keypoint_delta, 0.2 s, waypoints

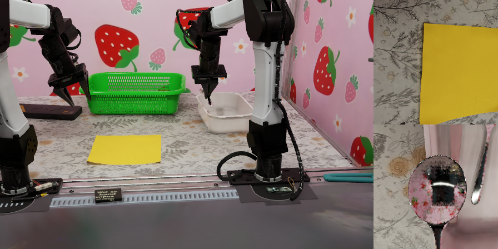R 66 390 1237, -2 96 27, 99 -1 10, 5. L -302 367 1110, 31 94 15, 94 -33 9, 49. Camera 514, 0 37 93, 100 0 0

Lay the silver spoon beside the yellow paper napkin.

R495500467504498506493499504 L500500500496501500504498500
